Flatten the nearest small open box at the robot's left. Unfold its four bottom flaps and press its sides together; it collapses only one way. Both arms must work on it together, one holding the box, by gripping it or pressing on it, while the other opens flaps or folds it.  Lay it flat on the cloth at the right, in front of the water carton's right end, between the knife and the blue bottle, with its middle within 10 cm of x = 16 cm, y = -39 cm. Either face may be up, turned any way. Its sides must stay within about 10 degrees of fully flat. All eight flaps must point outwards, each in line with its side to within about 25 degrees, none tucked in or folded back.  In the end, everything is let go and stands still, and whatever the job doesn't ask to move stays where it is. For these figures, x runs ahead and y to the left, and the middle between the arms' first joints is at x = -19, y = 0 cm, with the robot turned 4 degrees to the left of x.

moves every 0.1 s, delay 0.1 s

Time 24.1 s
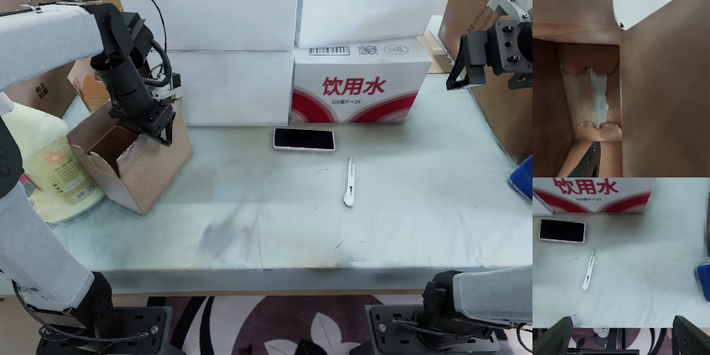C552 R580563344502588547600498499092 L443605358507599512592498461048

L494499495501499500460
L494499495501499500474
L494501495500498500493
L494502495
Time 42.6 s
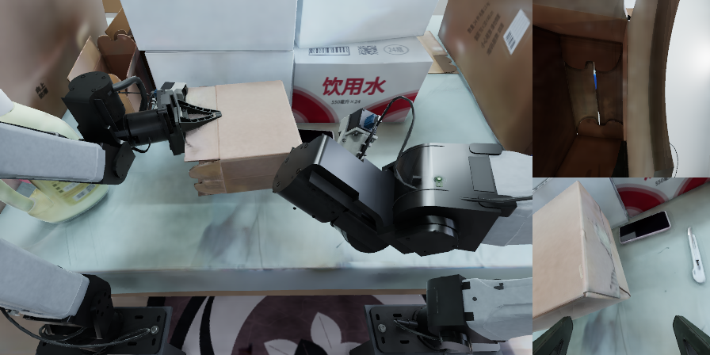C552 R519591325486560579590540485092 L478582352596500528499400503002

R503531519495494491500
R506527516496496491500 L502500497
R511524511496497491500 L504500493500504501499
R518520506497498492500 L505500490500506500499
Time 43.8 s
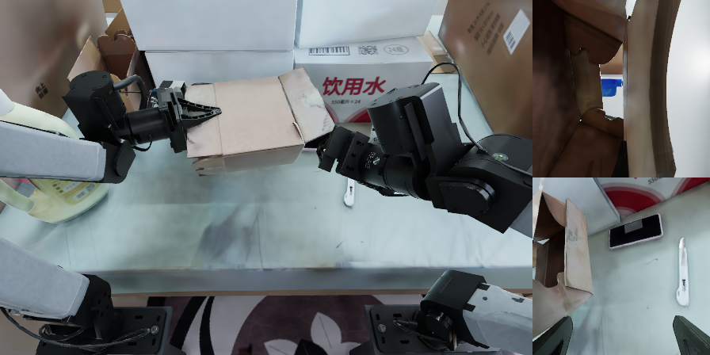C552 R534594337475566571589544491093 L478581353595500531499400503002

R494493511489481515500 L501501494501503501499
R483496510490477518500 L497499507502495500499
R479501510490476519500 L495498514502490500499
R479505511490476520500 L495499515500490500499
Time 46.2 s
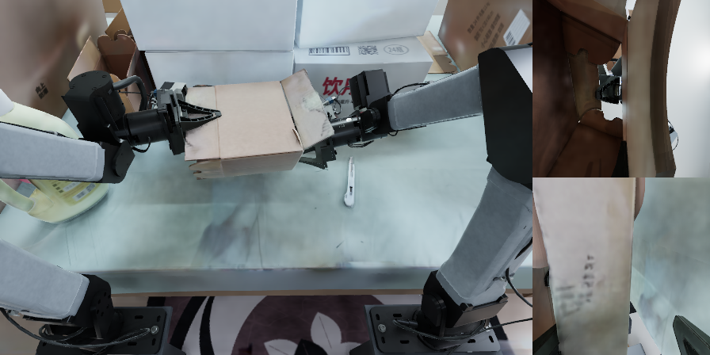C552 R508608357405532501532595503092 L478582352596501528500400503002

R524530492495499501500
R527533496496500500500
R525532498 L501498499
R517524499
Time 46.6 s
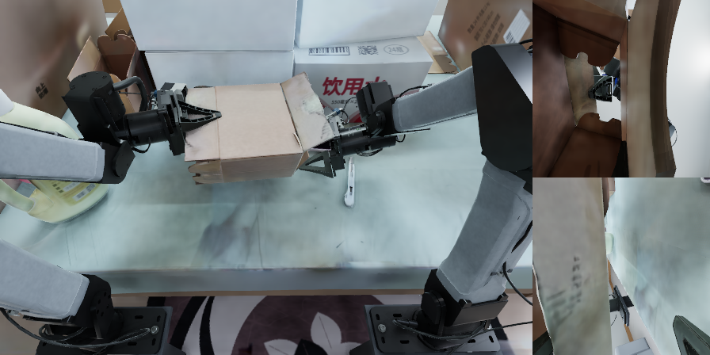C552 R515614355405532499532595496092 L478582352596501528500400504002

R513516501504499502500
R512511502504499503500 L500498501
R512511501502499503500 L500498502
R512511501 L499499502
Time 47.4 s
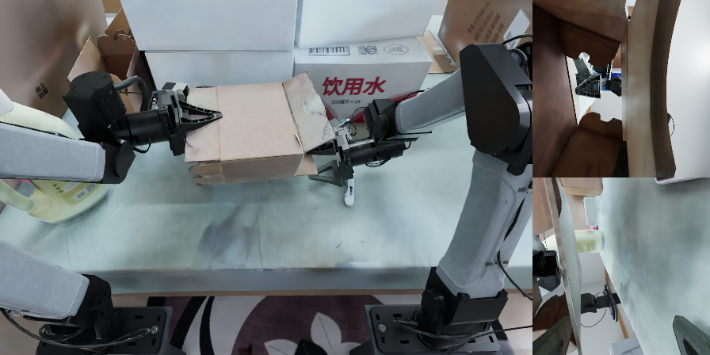C552 R520622354406533498533594499092 L478582351596500527500400503002

R508508499 L499499502
R505505500 L499499502
R504504500 L499499502
R504504500498501503500
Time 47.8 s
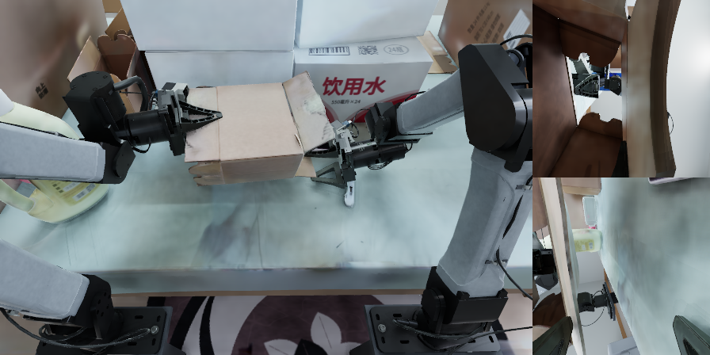C552 R522623354406533498533594500092 L478582351596500527499400503002

R504504500498501503500
R504503500498501503500
R503502499498501502500
hold
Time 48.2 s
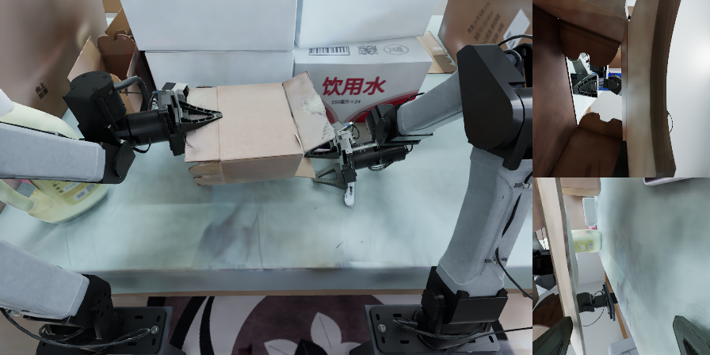C552 R523624354405533498533595499092 L478582351596500527499400503002

hold
hold
hold
hold
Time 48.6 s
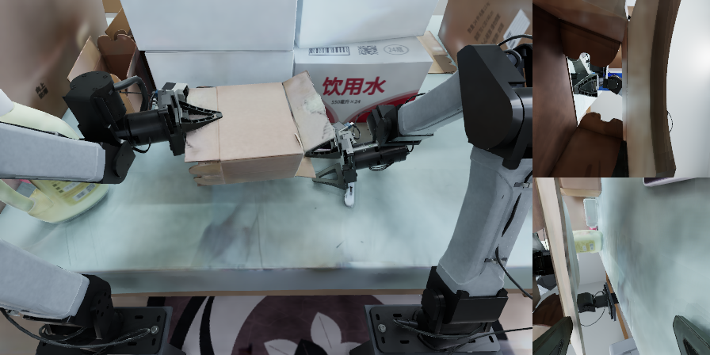C552 R523624354405532499532595499092 L478582351596500527499400503002

hold
hold
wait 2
R493481497497493497500
R486460495495486495500
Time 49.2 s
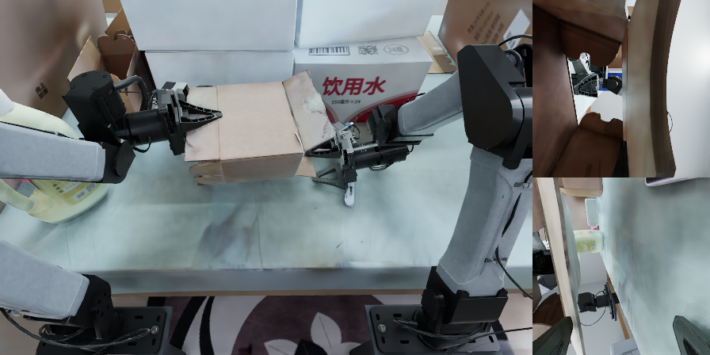C552 R523623353405531497531595495092 L478582351596500527499400503002

R477448502504480495500
R468449503512477497500
R467468495513483498500
R468484490512490498500
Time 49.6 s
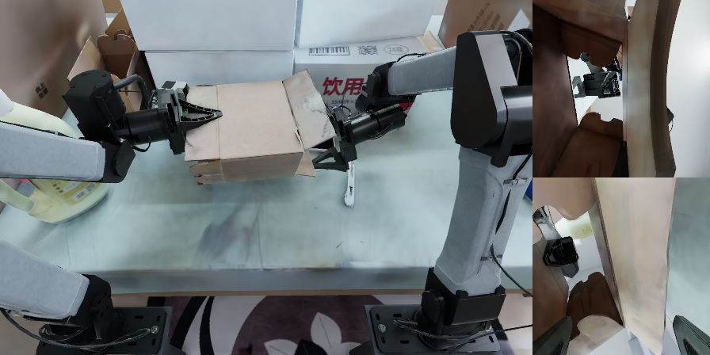C552 R516606351408533477536593490092 L478581351596500527499400503002

R480492483506495498500
R490489475501498498500
R501488474
R505489475
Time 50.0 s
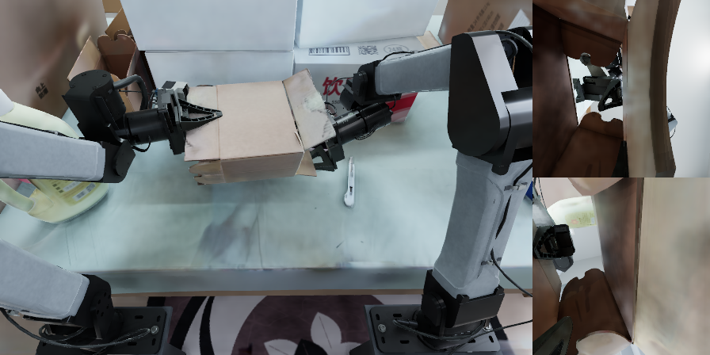C552 R511605347410535474537593497092 L478581351596500527499400503002

R511490481
R517491486504499499500 L499501503
R523492490506498500500 L499501505501496500499
R526494492508498500500 L499501505501496500499
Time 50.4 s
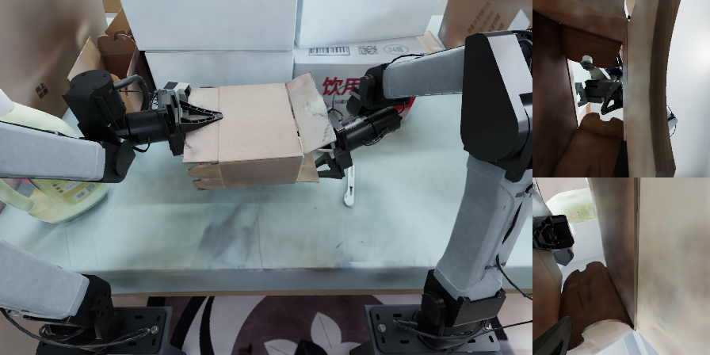C552 R514604342410534473538592492092 L479581350597500524499400503002

R526496490510497500500 L499501504501497500499
R525499487511496500500 L499502503
R522501481510495499500 L499502501
R520503476509495499500 L500503498
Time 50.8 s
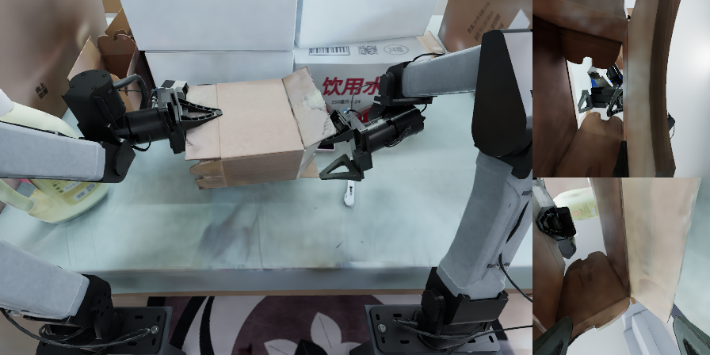C552 R523603339409533474536593492092 L478581352596500528499400502002

R512502485510503499500 L501503495499503500499
R505501496512511499500 L502503494499503500499
R495497514509516498500 L502504494499503500499
R488493525501518500500 L501504495499503500499
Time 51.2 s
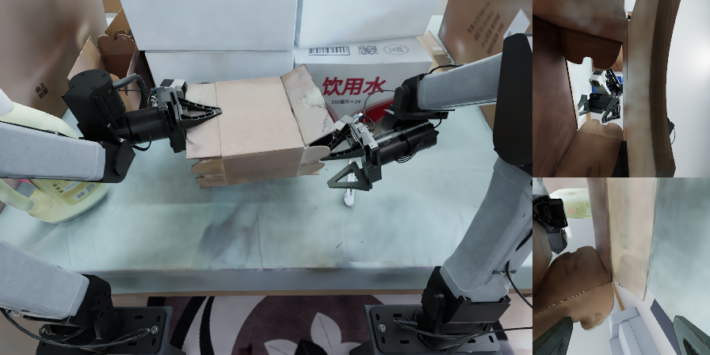C552 R527607338409537484537593505092 L478581352596499529499400501002

R486493524493517501500 L500504496
R481495520487517502500 L501505496498502500499
R476497521487517502500 L501505497
R476497520486516502500 L501504498
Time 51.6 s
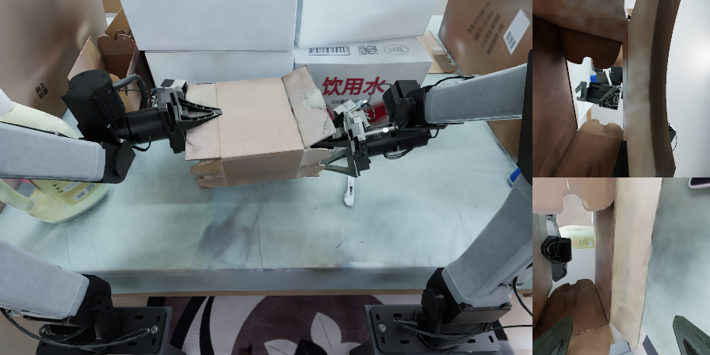C552 R523607351407536506537592511092 L478581352596499528499400501002

R472500516485519501500 L500502500
R468503516487521500500
R473503511487519500500
R479503512487515499500
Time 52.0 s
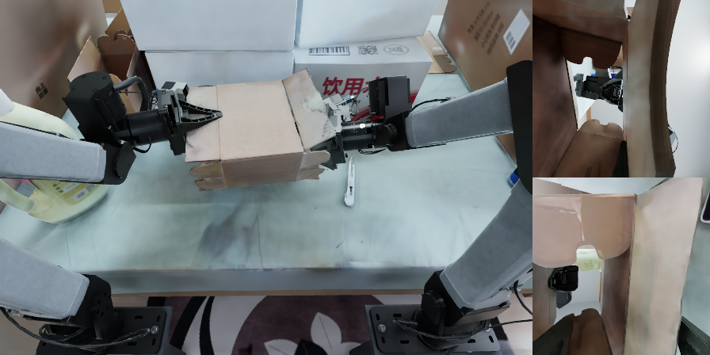C552 R513607358407533519534594506092 L478582351596500527499400502002

R483502517490511499500
R487501523495507499500
R491499530498505499500
R499493532502504499500
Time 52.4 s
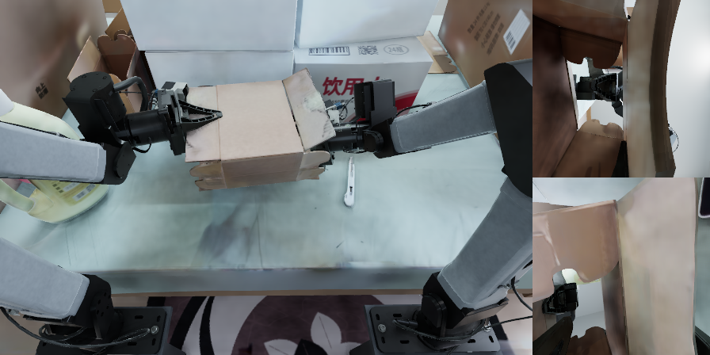C552 R508609362409535522535593492092 L478582351596500527499400502002

R505491529503503499500
R512493523503502499500
R519493522504502499500
R522491525505502500500
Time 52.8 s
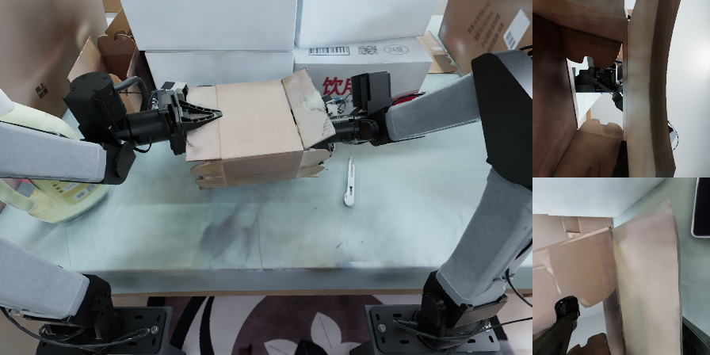C552 R510610367410537522535593489092 L478582352596500528499400502002

R522490527507501500500 L501499498
R520490534507500500500 L501499498
R518490538507499500500 L500499498
R518488527507499500500
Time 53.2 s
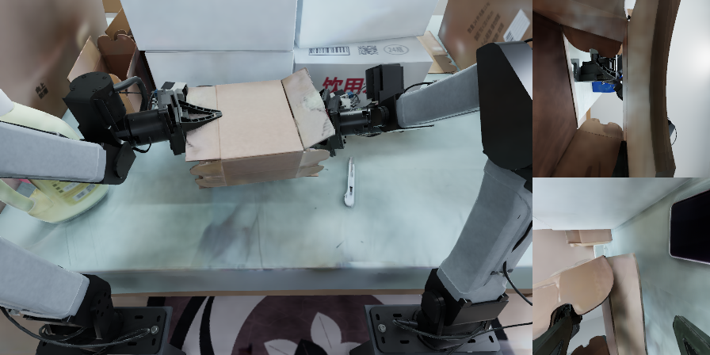C552 R518610375410537524535593487092 L478582352596500528499400502002

R519487512507499500500
R519484502507497500500
R517481500507495500500
R514476501510494500500
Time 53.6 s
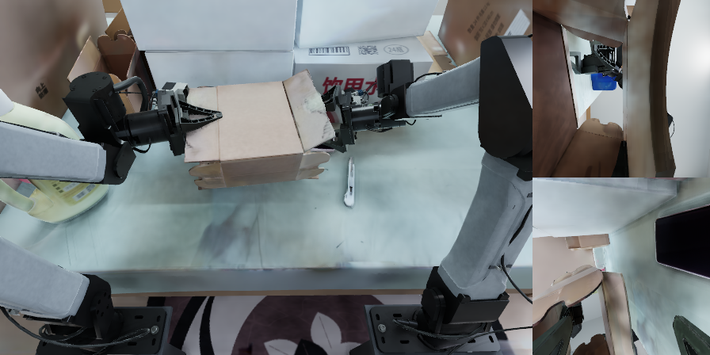C552 R525611377410538522535592484092 L478582351596500526499400503002

R511476503512494501500
R509478503512495501500
R508480503510496501500
R507482503509496500500
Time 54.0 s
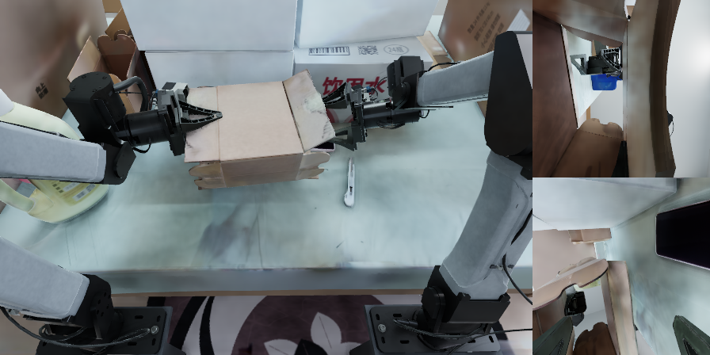C552 R529608375409537519534593486092 L478582351596500526499400503002

R507483504509496500500
R507484505509496500500
R506487505508497500500
R503491506508498500500
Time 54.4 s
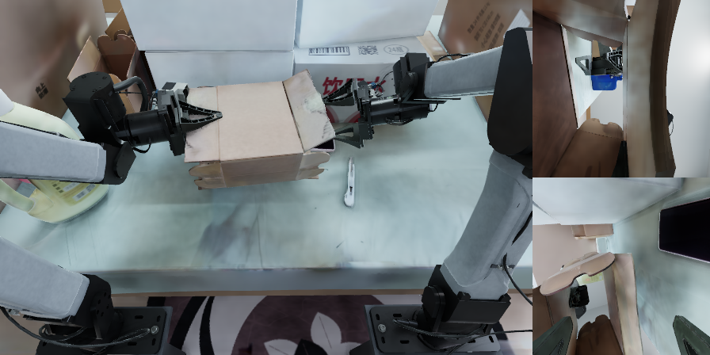C552 R531605374408536516534593488092 L478582351596500526499400503002

R501492506507499500500
R500493506505499500500
R500493506505499500500
R500493506504499500500
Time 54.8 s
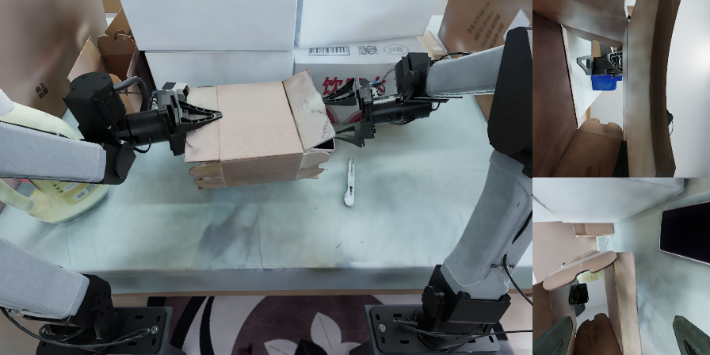C552 R532604374408535516534594492092 L478582351596500527499400503002

R500494504503500500500
R500497502
hold
hold
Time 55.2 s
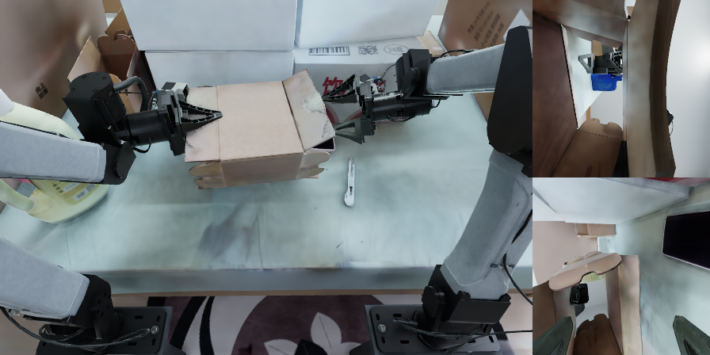C552 R532603375408535517534594494092 L478582351596500527499400503002

hold
R523493498500505494500 L512500500
R545486495499510489500 L524501500
R563479495503513484500 L540504502500501501499
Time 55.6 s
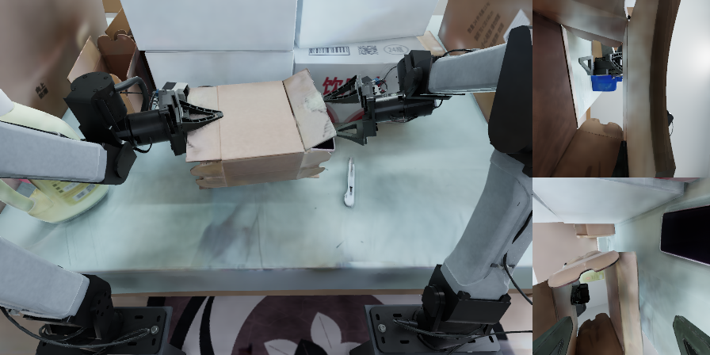C552 R535604374409537517535593488092 L480582351596500527499400503002

R568470497509513480500 L549507507
R567469496511511477500 L558510513501500500499
R567473495509511476500 L562511518501499500499
R565477492506511476500 L565510520
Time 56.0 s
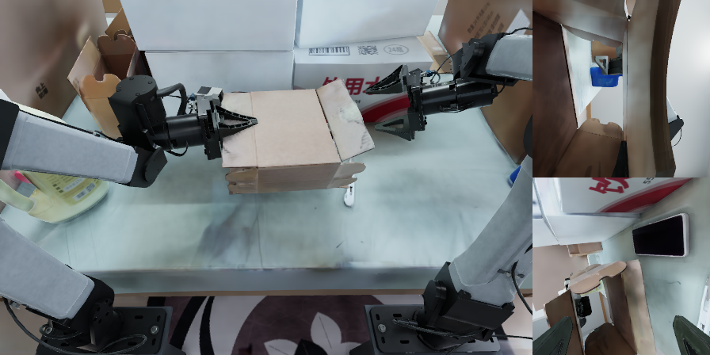C552 R558596373419550531546586480092 L497585350598501522500400504002

R563479490504511476500 L565509520502498500499
R557479487504504472500 L566508520503498499499
R553480484503496467500 L566509520502498499499
R549481482503490463500 L566510520502498500499
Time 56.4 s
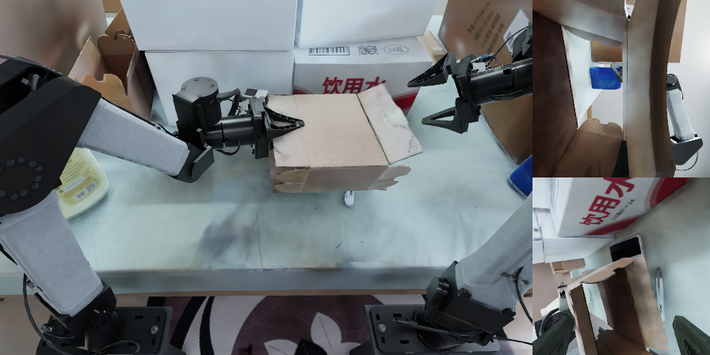C552 R578590369435565539560575473092 L519588353598502519501400504002

R548486482502488461500 L565510521502499500499
R549492480499488461500 L564511522
R550494479497488461500 L564513521501499500499
R549496479496488461500 L565514520501500500499
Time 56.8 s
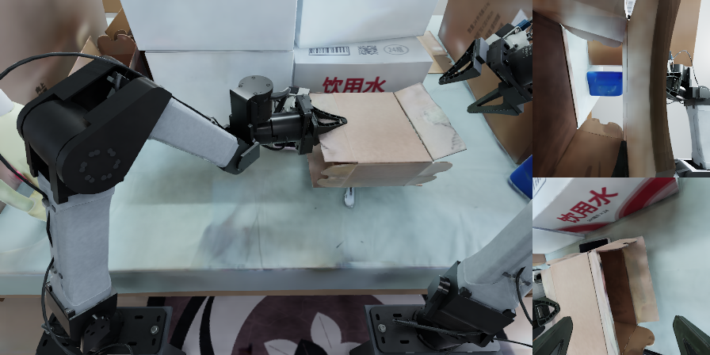C552 R592583364458583536584551482092 L541591358598502518501400503002

R548497480494489461500 L565513519
R542499482495489466500 L564514517502500499499
R537498484497488469500 L563514514502501499499
R529497487498491477500 L558516510
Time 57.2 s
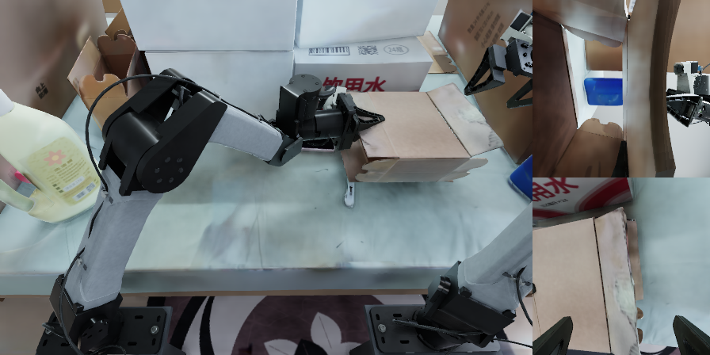C552 R604582361484594531598520492092 L562595364599502517501400503002

R522496489499495483500 L553517506
R515496489499498487500 L544516502
R511497490499499489500 L537515500
R507498489499499492500 L527513500
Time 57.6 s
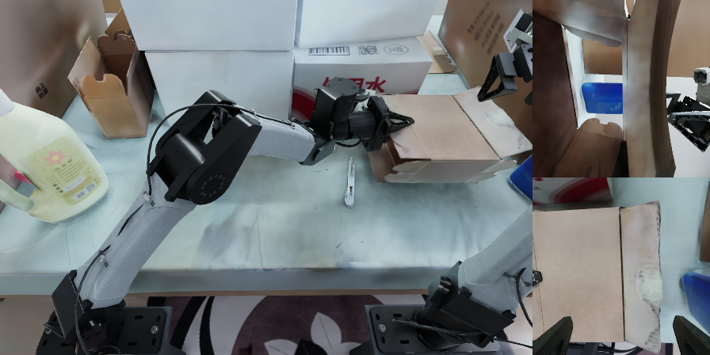C552 R611582360496595531600505497092 L578598366599502516502400503002

R504499489498500495500 L520513500
R502500490498500496500 L513511500
R501500491498500497500 L509510500
R501500491498500497500 L507510499
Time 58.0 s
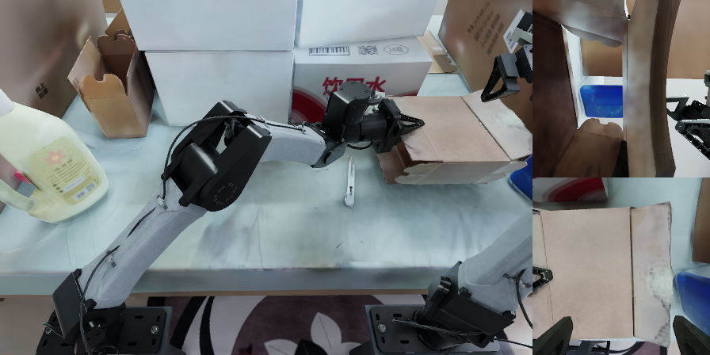C552 R612582360499595531600502498092 L583599366599501517501400502002

R501499491498500497500 L506510499
R501499492 L506511498
R500499495 L506511498
R500500497 L505510498
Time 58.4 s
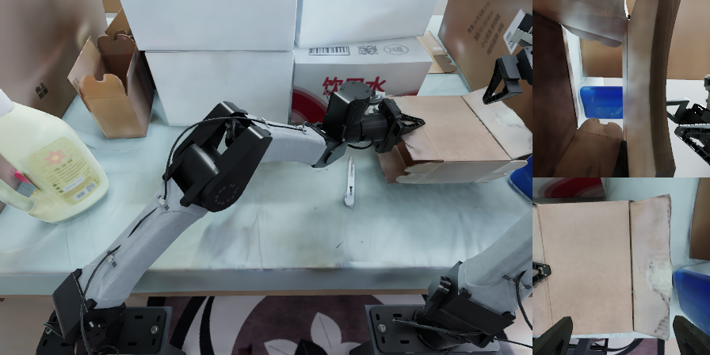C552 R612582358501595530600499498092 L583600366598501517501400502002

R500501498 L504505498
L502499499
L500496500
L500497501
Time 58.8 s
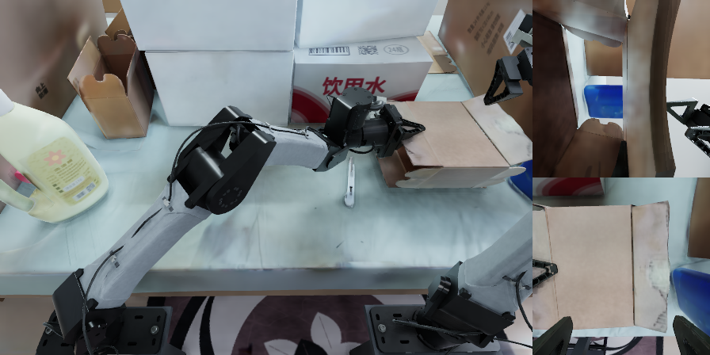C552 R613582358502595530600498498092 L584602366599502516502400502002

L500498501
hold
hold
hold
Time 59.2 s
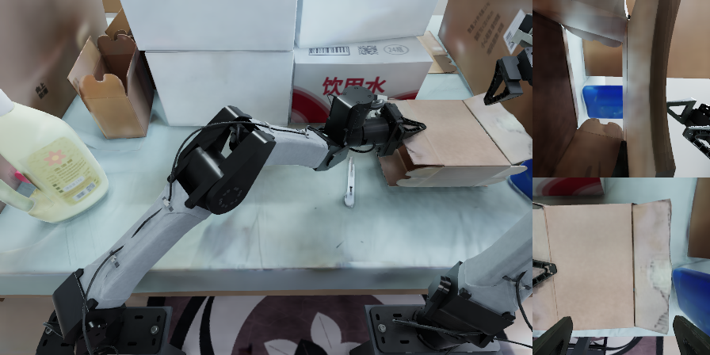C552 R613582358502596529600499498092 L585602366599502517501400502002

hold
R499512501497500500500 L499507498
R500523502494499500500 L499513495
R500531504492499500500 L500520491
R502535507491499499500 L500531486498500503499
R502541508490499500500 L500538483496500505499
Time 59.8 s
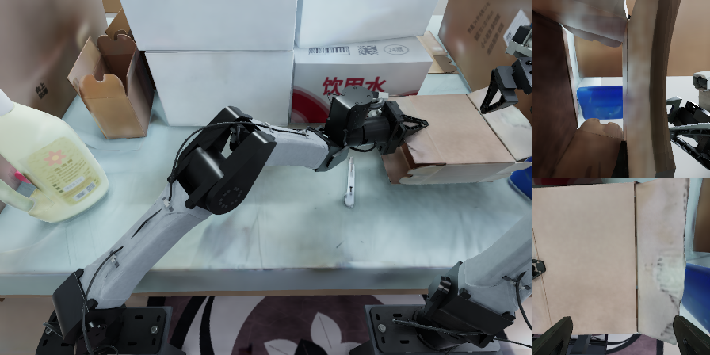C552 R613586356502597525600499497092 L585600365599497517498400499002

R500545509488498500500 L499538482496500505499
R499545508488498500500 L498530484497500504499
R499544509489498500500 L497525486497499503499
R500532507492499500500 L497519491498499503540
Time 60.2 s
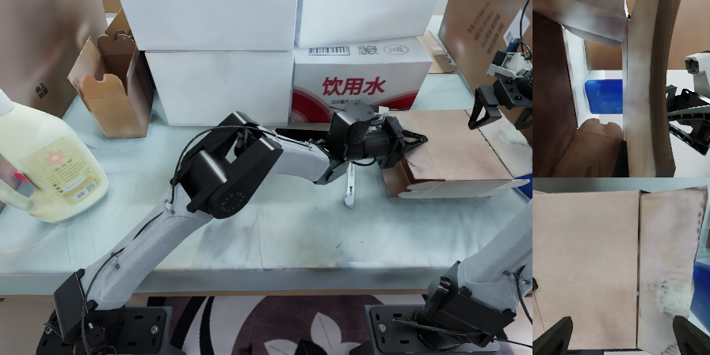C552 R613598357501599515600499499092 L585606360599499516499400500002

R499521506495499500500 L497515494498499503540
R499512506 L497513495498500503540
R498510506 L496513495498500503528
R498510506 L496513495498500503519
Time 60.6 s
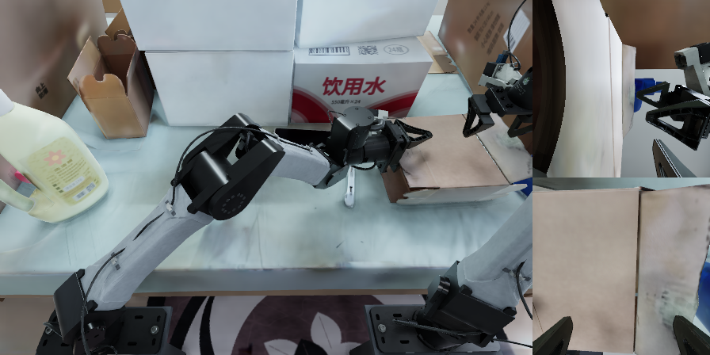C552 R614602357501599511600499500092 L585607359599499517499400500056

R498510506 L496513495498500503506
R498510505 L498506496
R499507503 L499499498
R500503501 L500496499
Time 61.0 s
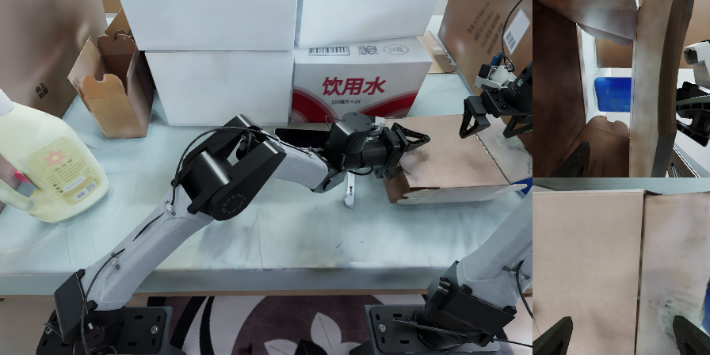C552 R613604358501600510600499501092 L585612358599503517502400502068

R500507501 L486496500
R500512501 L473497501
R499514499 L462495502
R499513498 L457486505
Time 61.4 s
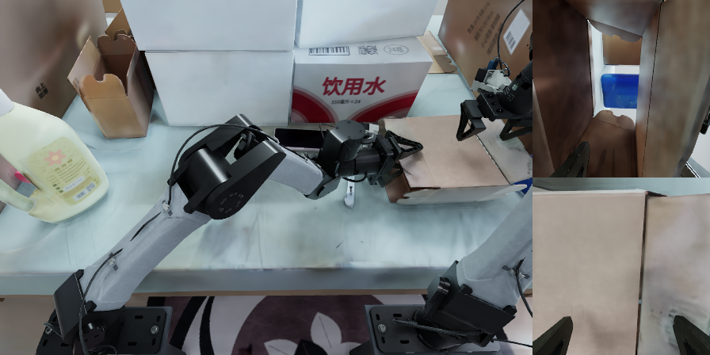C552 R614607359502600510600498501092 L580616355598505517504400503068

R499511499 L455481508502501497500
R499514492 L456478506502501497500
R499518486 L457479503501502498500
R498519480 L457479501501503498500
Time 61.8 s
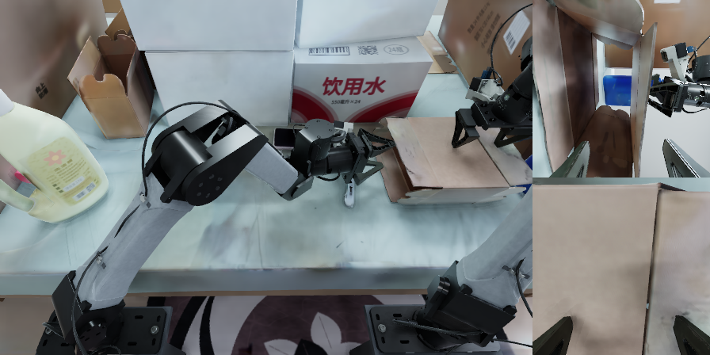C552 R614612358502600510600498500092 L565614357598504520503400503068

R498520480 L457474501501503498500
R498523481 L458471501501503498500
R498525484 L459468500501503498500
R498516489 L472473499502504498500
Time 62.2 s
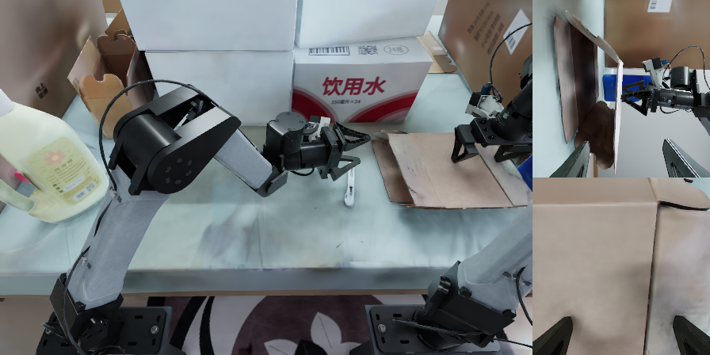C552 R613618352503600509600497500092 L551610358598504520503400504068

R500512489 L471476497502504502500
R502512490 L467480493502504506500
R502512488 L466480493502503507500
R502511489 L464474494505503506500
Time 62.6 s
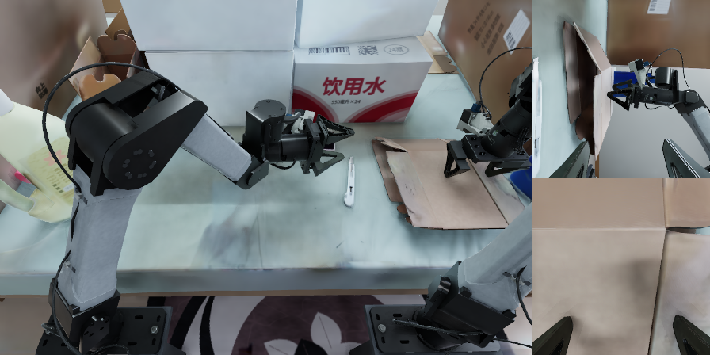C552 R612626348502600507600498501092 L541605357598510519509401505068

R502512491 L462476493504503508500
R502510492 L464480493504503507500
R502509494 L463477493506503507500
R502509496 L462479492505503508500
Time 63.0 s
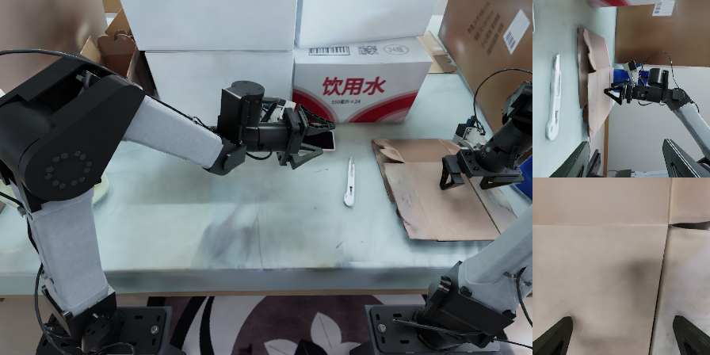C552 R612632345501600507600498501092 L529599355596520519519402506068

R502508497 L465481492505503507500
R502506498 L465478493506504506500
R502504498 L465481492505504507500
R502504499 L466482493505504507500
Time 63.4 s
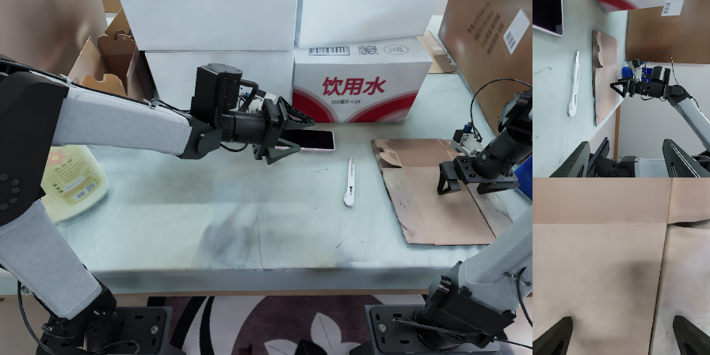C552 R612636344502600508600497501092 L517595352593531518531405506068

R502503498 L478483496506504503500
R502502498 L484483498506504501500
R502501498 L485484498505503502500
R501501499 L484482499504503502500
